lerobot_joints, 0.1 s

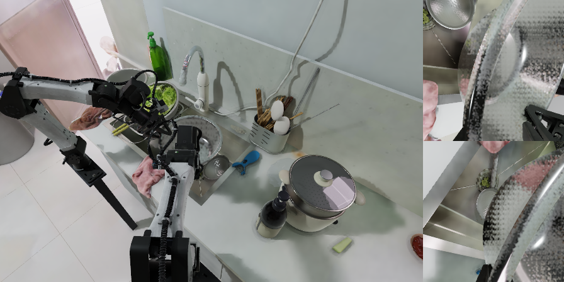R joints 38 68 54 -44 -2 -94, 233 -122 152, 39 35 -85, 63 57 53, 11. L joints -40 78 60 -29 17 -70, 258 29 179, 31 -64 -71, 28 -65 71, 45. Camera -53 -462 812, 48 41 -77, 64 -77 -1
{"right_j1.pos": 37.7, "right_j2.pos": 67.8, "right_j3.pos": 53.9, "right_j4.pos": -44.5, "right_j5.pos": -2.3, "right_j6.pos": -93.8, "right_grip.pos": 12, "left_j1.pos": -39.7, "left_j2.pos": 78.3, "left_j3.pos": 60.3, "left_j4.pos": -29.3, "left_j5.pos": 16.8, "left_j6.pos": -70.5, "left_grip.pos": 48}

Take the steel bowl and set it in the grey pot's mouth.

{"right_j1.pos": 37.7, "right_j2.pos": 67.8, "right_j3.pos": 53.9, "right_j4.pos": -44.6, "right_j5.pos": -2.3, "right_j6.pos": -93.8, "right_grip.pos": 0, "left_j1.pos": -40.1, "left_j2.pos": 79.3, "left_j3.pos": 58.6, "left_j4.pos": -28.7, "left_j5.pos": 14.9, "left_j6.pos": -71.3, "left_grip.pos": 49}
